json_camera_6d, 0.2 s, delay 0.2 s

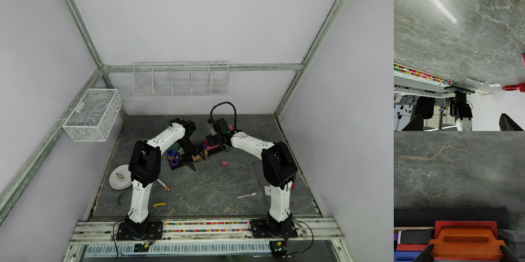R 98 46 964, -24 7 97, 92 -31 25, 65. L 10 169 819, 48 81 34, 63 -58 51, 78. Camera 871, 1 -64 -77
{"right": {"position": [0.098, 0.046, 0.964], "rotation": [-0.321, -0.947, -0.010, 0.917, -0.313, 0.246], "gripper": 0.065}, "left": {"position": [0.010, 0.169, 0.819], "rotation": [-0.613, 0.034, 0.789, 0.630, -0.582, 0.514], "gripper": 0.078}}

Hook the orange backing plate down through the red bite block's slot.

{"right": {"position": [0.103, 0.057, 0.966], "rotation": [-0.366, -0.893, 0.262, 0.920, -0.304, 0.249], "gripper": 0.054}, "left": {"position": [0.010, 0.169, 0.819], "rotation": [-0.612, 0.032, 0.790, 0.632, -0.581, 0.513], "gripper": 0.078}}
